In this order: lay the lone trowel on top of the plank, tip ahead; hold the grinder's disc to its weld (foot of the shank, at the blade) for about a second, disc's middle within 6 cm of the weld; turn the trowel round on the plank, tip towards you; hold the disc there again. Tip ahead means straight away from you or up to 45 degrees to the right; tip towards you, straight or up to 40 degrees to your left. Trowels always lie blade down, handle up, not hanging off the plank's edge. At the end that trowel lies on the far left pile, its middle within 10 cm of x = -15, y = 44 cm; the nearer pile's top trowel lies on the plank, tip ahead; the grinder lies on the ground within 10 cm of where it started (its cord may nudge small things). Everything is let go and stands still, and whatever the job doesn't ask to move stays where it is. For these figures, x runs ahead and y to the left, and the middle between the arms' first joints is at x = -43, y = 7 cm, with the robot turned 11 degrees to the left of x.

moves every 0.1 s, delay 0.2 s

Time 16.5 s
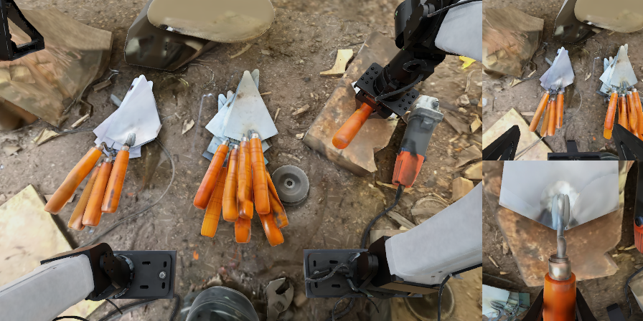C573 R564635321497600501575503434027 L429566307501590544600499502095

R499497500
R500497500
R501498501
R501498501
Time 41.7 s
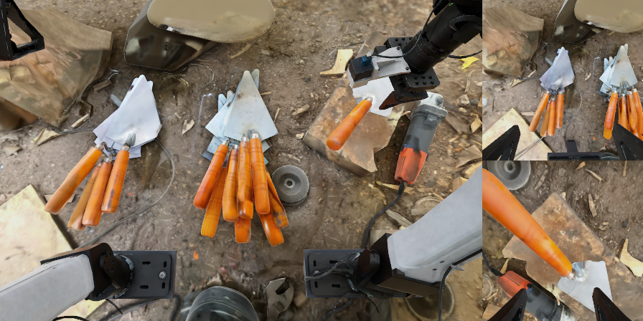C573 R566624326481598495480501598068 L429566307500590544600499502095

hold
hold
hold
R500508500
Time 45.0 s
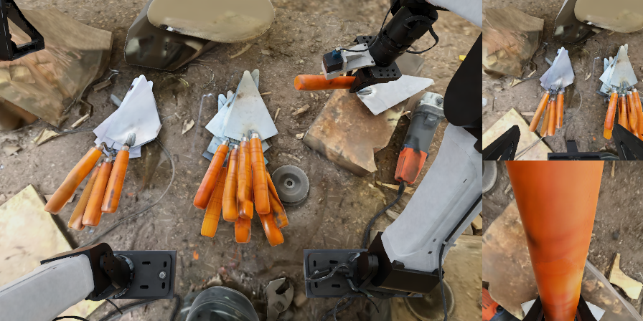C573 R559636339479598494483503599027 L429566307500590544600499502095

R518482527497562505490
R522489528497564505490
R526493531498565504490
R530496530499566504490
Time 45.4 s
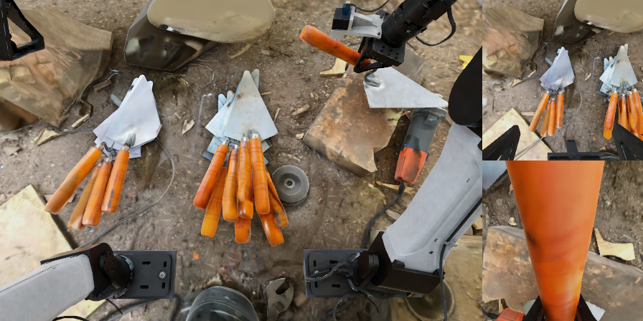C573 R562629347476597504534504594026 L429566307500590544600499502095

R533496529500566504490
R538496527501566503490
R541497525501566502490
R544499520501566502490
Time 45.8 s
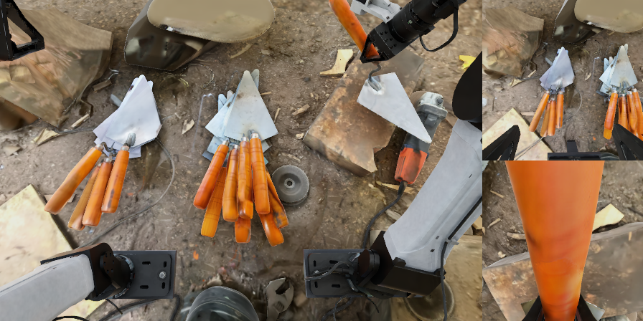C573 R568631353478597513581511557026 L429566307500590544600499502095

R545501516501566501490
R545503510501564501490
R543506505501561501490
R536506502501550501490
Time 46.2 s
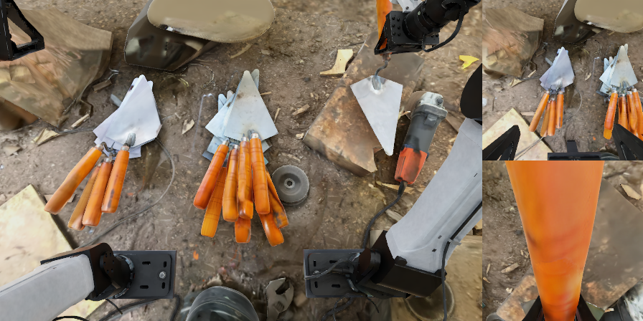C573 R578632357487597522599514499026 L429566307500590544600499502095

R529503502502539500490
R521499504503526499490
R515497504503516498490
R512496504503509498490
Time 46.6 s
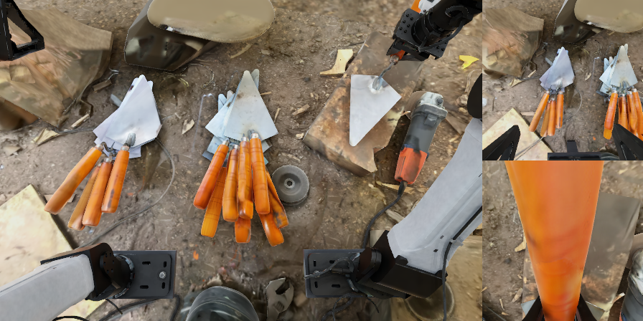C573 R586635357495597523589515456026 L429566307500590544600499502095

R511496503503506498490
R510496503503504498490
R510496503503504498490
R509496503502503498490
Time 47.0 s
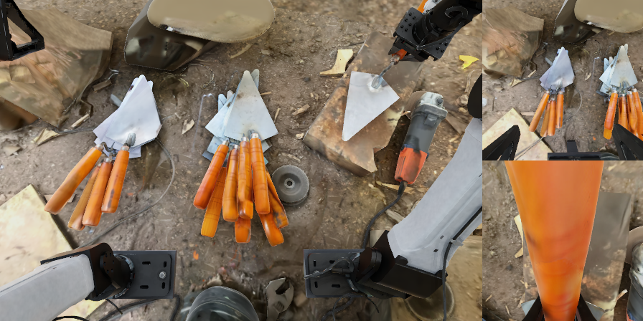C573 R587635357497597523585515449026 L429566307500590544600499502095

R507496502502502498490
R504496502
R501497502
R500497501
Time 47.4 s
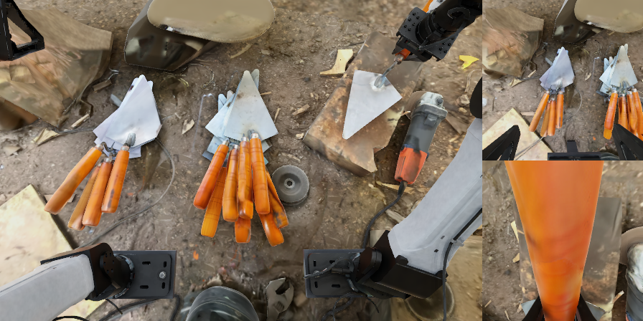C573 R589635358499597524583514447026 L429566307500590544600499502095

R499497500
R499497500
R499496500
R499496501
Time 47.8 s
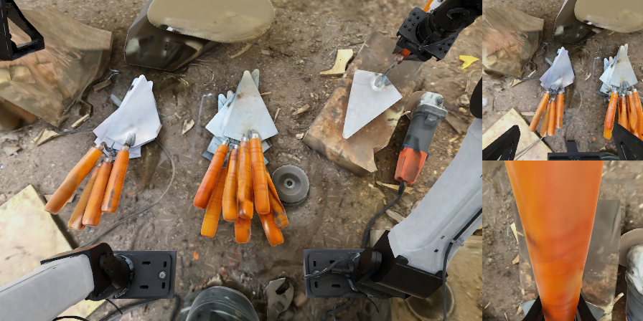C573 R590635358500597525583514447026 L429566307500590544600499502095

R499496501
R500496501
R500496500
R500496501
R500496501
R500496500
R500496500
R500497500
R500496500
R500497500
R500498500
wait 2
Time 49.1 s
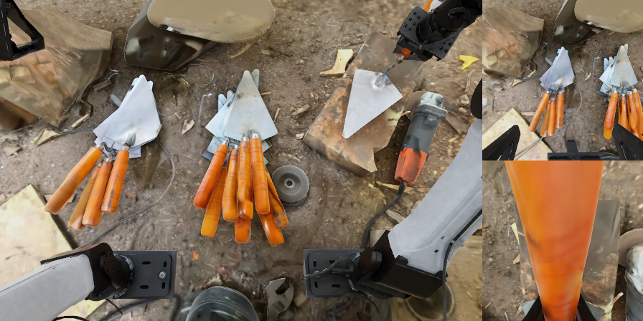C573 R590634358500597525583514447026 L429566307500590544600499502095

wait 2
R499504499
R499506499
R499512498500498500490
R500515499
R501518500502497499490
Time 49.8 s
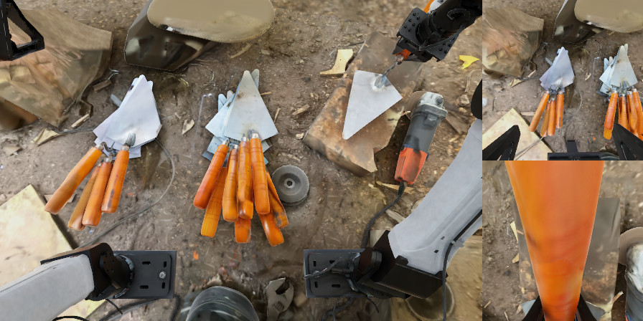C573 R589635357499597525583514447026 L429566307500590544600499502095

R501518501502496498490
R502514503503496498490
R502511504503497499490
R503507505503498499490
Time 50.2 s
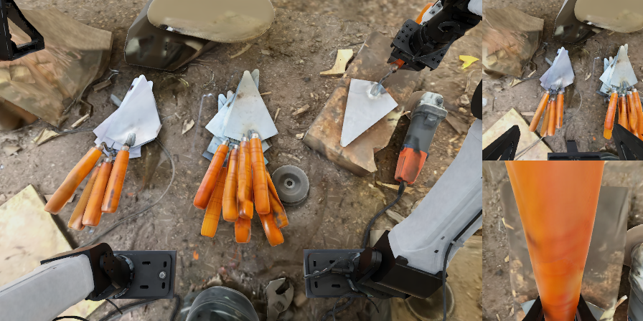C573 R589640355499597524585513448026 L429566307500590544600499502095

R503504505
R502503504502499500537
R502503503501499500537
R502504502501499500529
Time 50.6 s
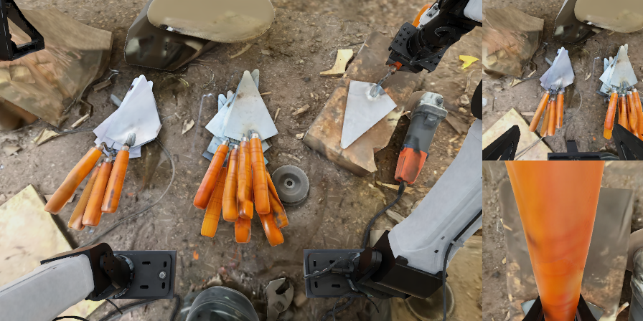C573 R589642356500597525586513450030 L429566307500590544600499502095

R502506501
R502506501
R501507500
R499507499
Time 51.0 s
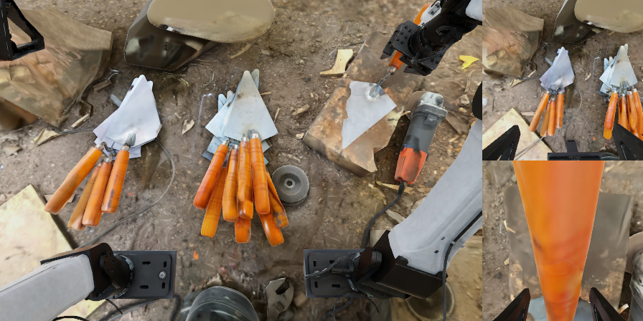C573 R589641357500596527586514451062 L429566307500590544600499502095

R499500496
R499493494
R501478485
R503463476499500499500
R513459458501498495506
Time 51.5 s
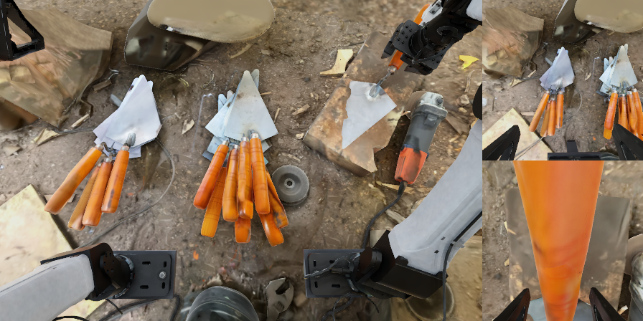C573 R590641357500596527586514451062 L429566307500590544600499502095

R521464446504496492506
R530479433505494489509
R537489432506493487506
R538496438508491485509
